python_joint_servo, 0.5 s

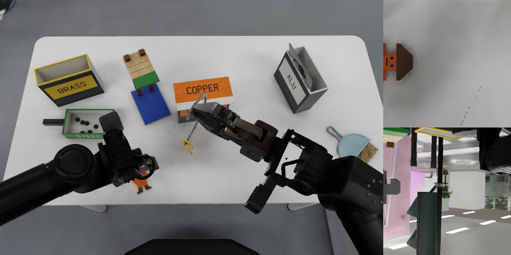R joints 5 -36 10 -123 50 -33 12, 399 -8 303, 49 87 1, -1 0 100, 35. L joints -38 51 -68 -114 138 6 81, 319 160 6, 0 0 -100, 42 -91 0, 70. Camera 145 8 848, 37 -1 -93, 0 -100 1
right.servo_j([0.085, -0.631, 0.180, -2.147, 0.868, -0.571, 0.218])
right.gripper.move(0.035)
left.servo_j([-0.671, 0.897, -1.190, -1.991, 2.404, 0.106, 1.420])
left.gripper.move(0.070)

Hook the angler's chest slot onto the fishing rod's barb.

right.gripper.move(0.024)
left.servo_j([-0.740, 0.900, -1.282, -1.975, 2.422, 0.081, 1.378])
